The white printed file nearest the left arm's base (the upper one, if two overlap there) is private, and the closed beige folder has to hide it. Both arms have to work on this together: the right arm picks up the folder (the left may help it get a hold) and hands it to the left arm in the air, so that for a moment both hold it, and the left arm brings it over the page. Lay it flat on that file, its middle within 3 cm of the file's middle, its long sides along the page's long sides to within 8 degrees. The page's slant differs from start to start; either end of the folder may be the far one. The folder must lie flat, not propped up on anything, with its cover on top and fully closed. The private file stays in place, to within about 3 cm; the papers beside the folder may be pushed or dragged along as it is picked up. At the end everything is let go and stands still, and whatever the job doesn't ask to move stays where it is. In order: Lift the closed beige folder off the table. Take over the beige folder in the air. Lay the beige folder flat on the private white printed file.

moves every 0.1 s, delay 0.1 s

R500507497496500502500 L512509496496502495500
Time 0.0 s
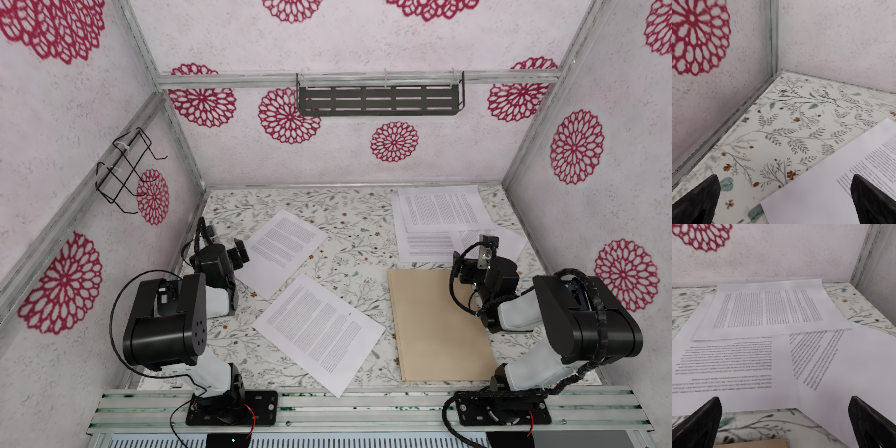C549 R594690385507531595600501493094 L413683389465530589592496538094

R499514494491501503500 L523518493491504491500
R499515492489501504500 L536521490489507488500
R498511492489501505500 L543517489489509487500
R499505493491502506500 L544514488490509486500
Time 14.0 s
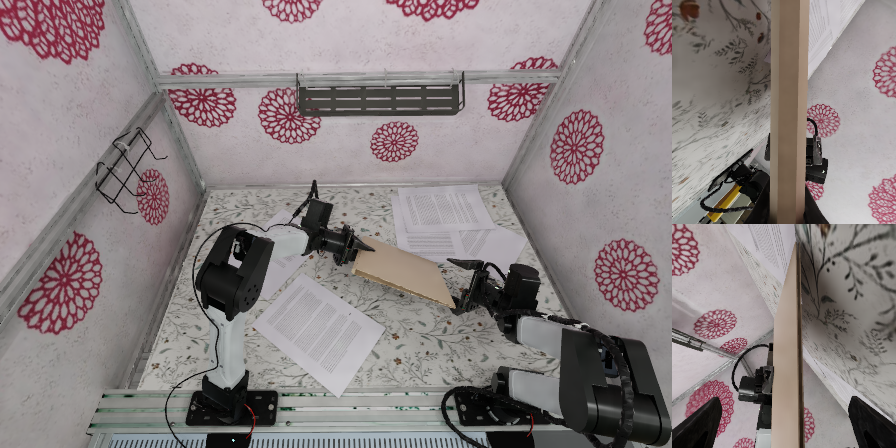C549 R566685363434531568479579443094 L522681380592540499534424555015

R497497509501506505500 L497494493495503498490
R498502506501505503500 L497494493495502498490
R498503504501504502500 L497494493496502497490
R497504503501504501500 L497494493496503497490
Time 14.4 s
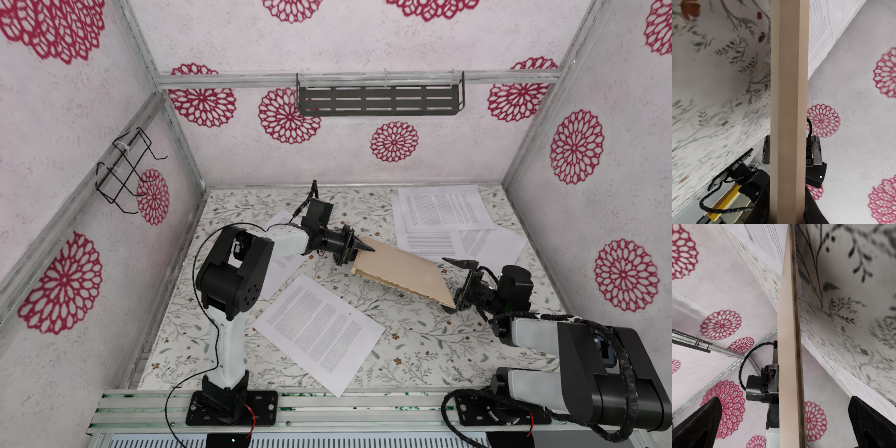C549 R563685364433528568472576441094 L522681380592540498534424555015

R497504503501504501500 L497494493496503497490
R497503503501503501500 L497494493496503498490
R500502504501503500500 L497494493496503497490
R502500504502504500500 L497494493496503497490
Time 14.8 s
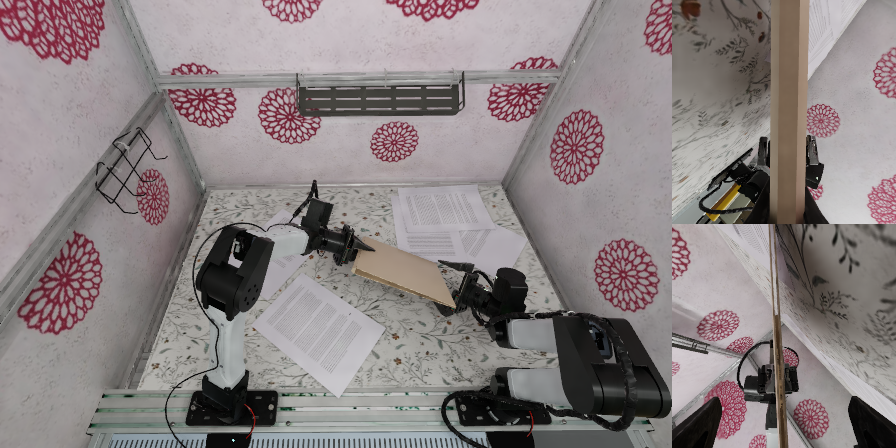C549 R561686364432529567471574439094 L522681380592540498534424555015

R503499504503504499500 L497494493496502497490
R503500504503504499500 L497494493496503498490
R503500504503503499500 L497494493496503498490
R503500504502503499500 L497494493496503498490
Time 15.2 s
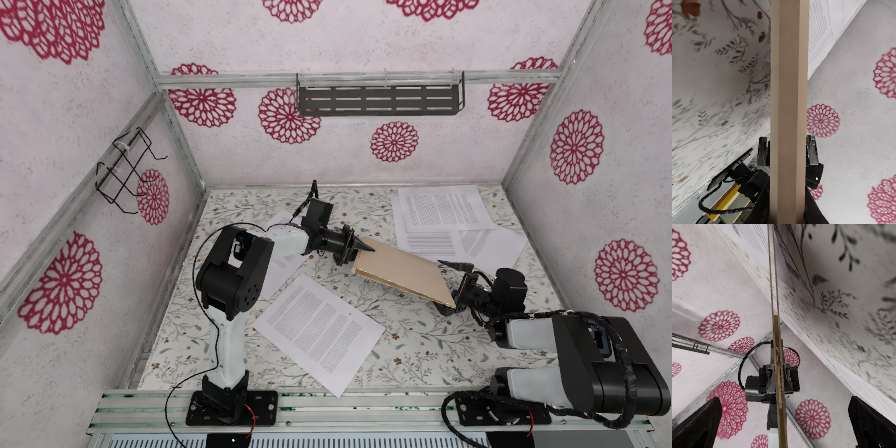C549 R561686364432528568470574440094 L522681380592540498534424555015

R503500504502503498500 L497494493496503497490
R503500503502503498500 L497494493496502497490
R503500503502503498500 L497494494497502498490
R503500503502503498500 L497495494497502498490
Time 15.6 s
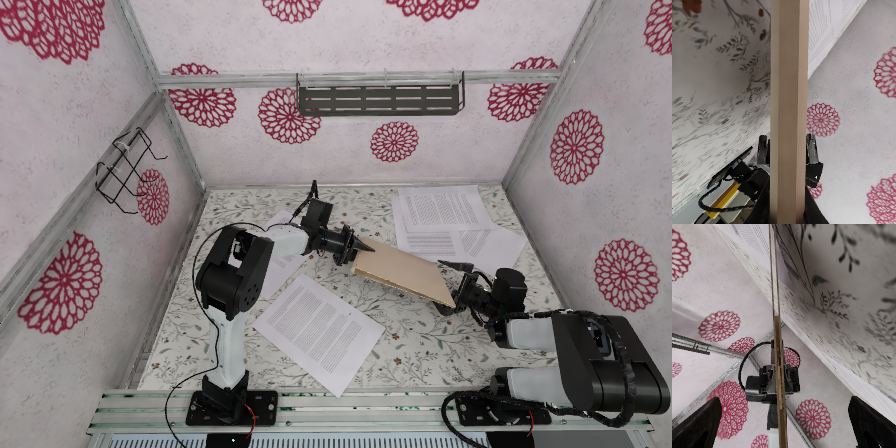C549 R561686364432528568470574440094 L522681379592540498534424556015

R503500503502503498500 L497494494497502498490
R503500503502503498500 L498494494497502498490
R503500503502503499500 L498494494497502498490
R502499502502502499500 L497494494497502498490
R501499502 L497494494497502498490
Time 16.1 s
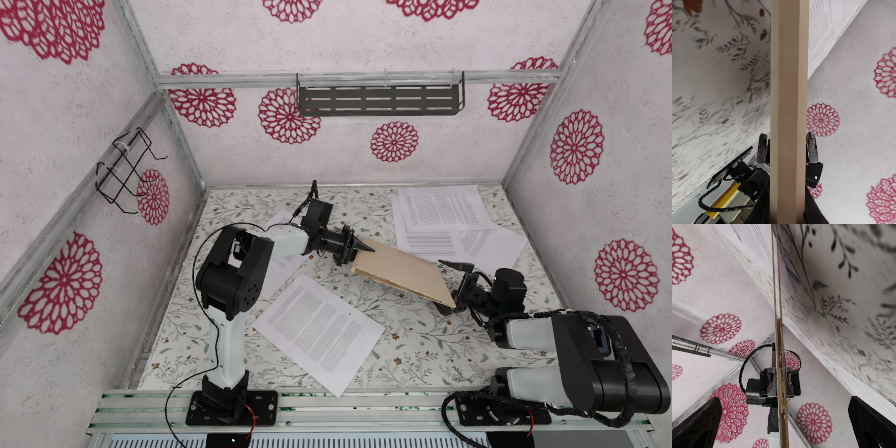C549 R561687364434529569470574440094 L522681379592540498534425556015

R501498501 L497494494497502498490
R501498501 L498494494497502498490
R501498501 L498494494498502498490
R500498501 L498494495498502498490
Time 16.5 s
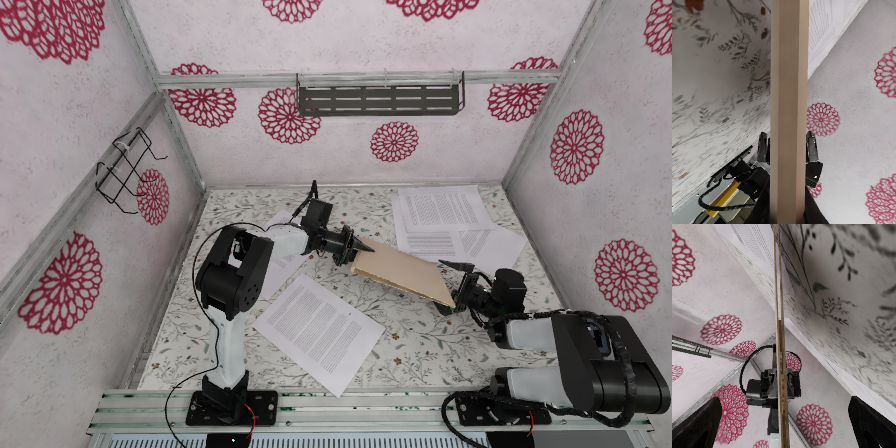C549 R562687364434529570470574440094 L522681379592540497534425556015

R500498501 L498494496498502498490
R500498501 L498494496
R500498501 L498494496
R500498501 L499494497
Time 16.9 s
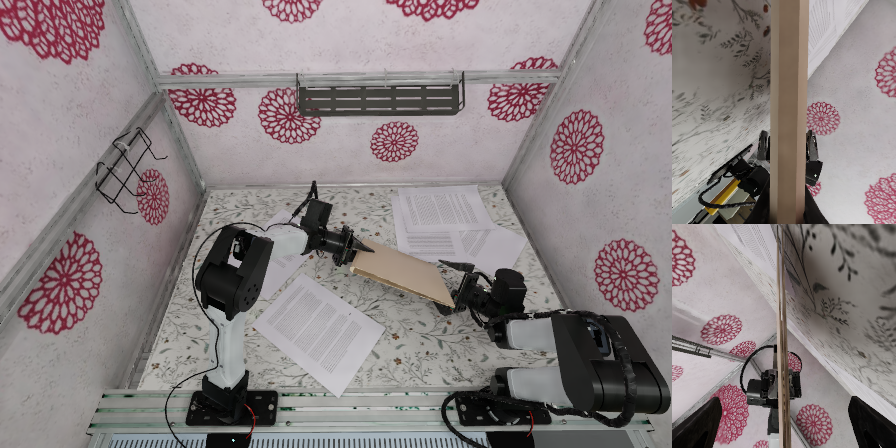C549 R562687364434529570469574440094 L522681379592540496535425557015

R500498501 L499494497
R500498501 L499494497
L499494497
L499494497
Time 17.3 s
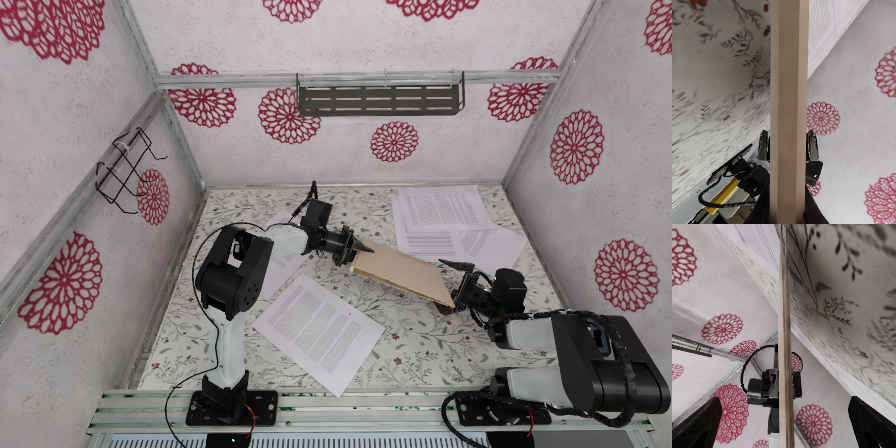C549 R562686365434528570470575441094 L522681379592540496535426557015

L499494497
L499494497
L499494497
L500495498
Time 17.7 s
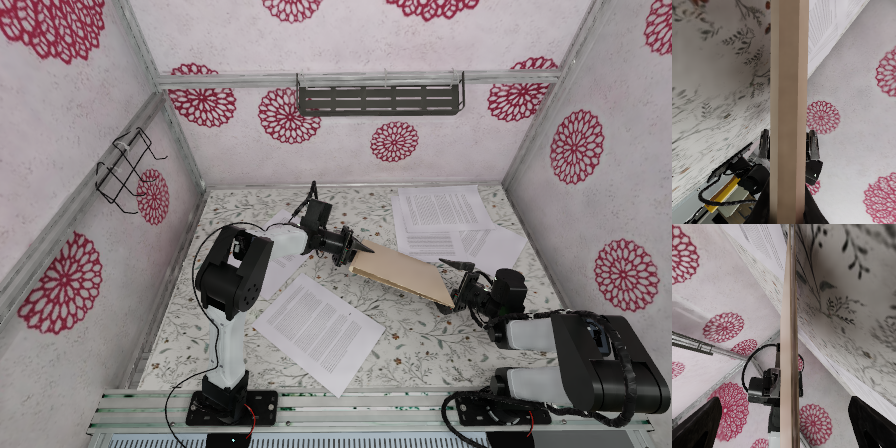C549 R562686365435527570470576442094 L521680378592539495535426558015

L500495499
L500495499
L500496500
R497500500500500501460 L500496500
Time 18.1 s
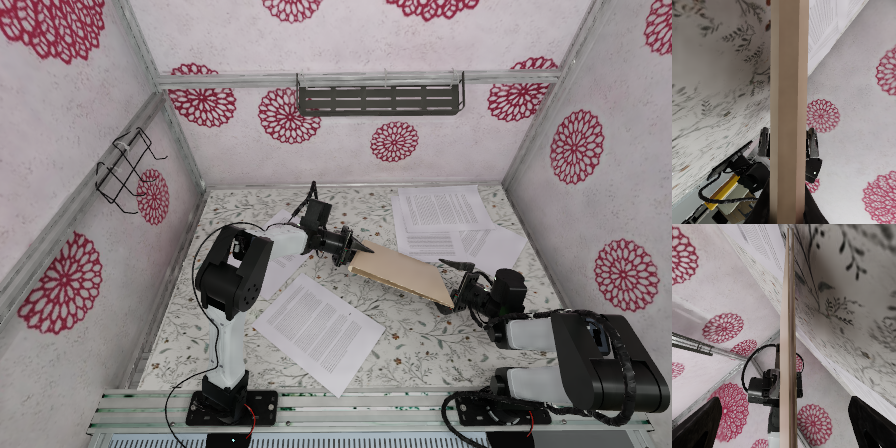C549 R562686365435528570470576442094 L521680378592539494534426558015

R495499501501501502460 L500496500
R493498501501502502460 L500496500
R495496503501502502460 L500496500
R499494504502502502460 L500496500
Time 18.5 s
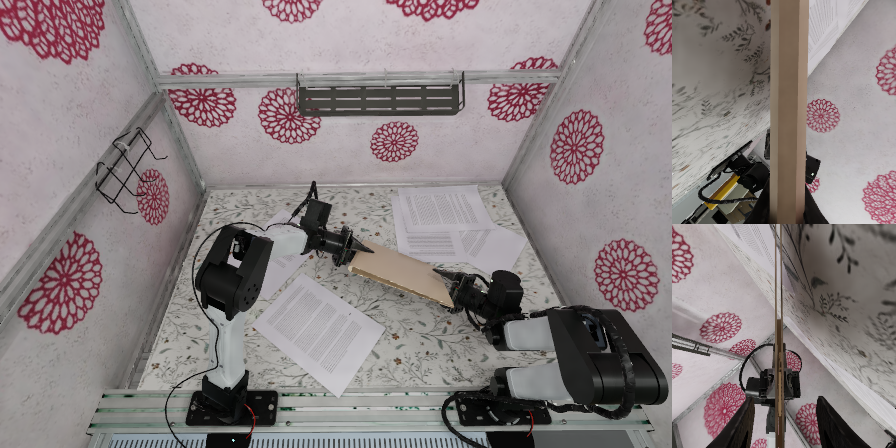C549 R559687364434528570469575441037 L521680378592539494534426558015

R502495504501502501473 L500496500
R502497503501501501490 L500496500
R501498502500501501494 L500496500
R501498502500501501494 L500496500
